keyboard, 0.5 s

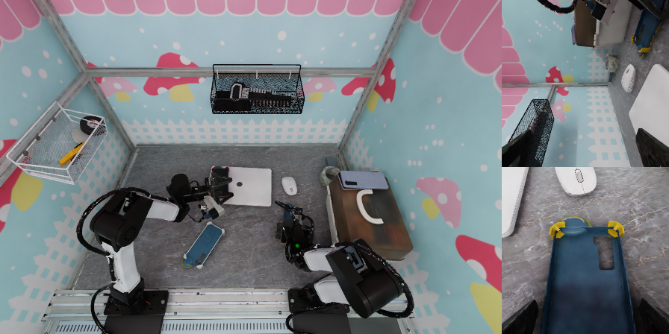R 182 878 386, 9 65 75, 99 0 -13, 99. L -77 723 475, 98 1 21, 0 100 -1, 100. Camera 896, 0 78 63, 100 -1 0

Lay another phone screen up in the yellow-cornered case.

R> d2 r52 w3 k1 e2 j1
